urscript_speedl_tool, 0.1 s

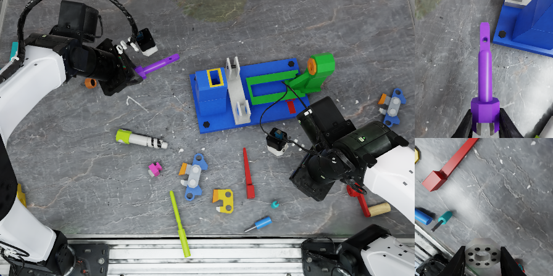R 210 733 160, -10 99 3, 60 4 80, 39. L -156 719 394, 47 84 28, 44 6 -90, 29. Camera 815, 1 95 32, 100 -1 0

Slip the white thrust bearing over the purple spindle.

speedl(in_tool([0.091, 0.047, -0.092, 0.16, 0.34, -0.02]), a=5) # right
rq_move(255) # right
speedl(in_tool([0.102, 0.057, 0.006, -0.07, 0.26, 0.18]), a=5) # left
rq_move(255) # left
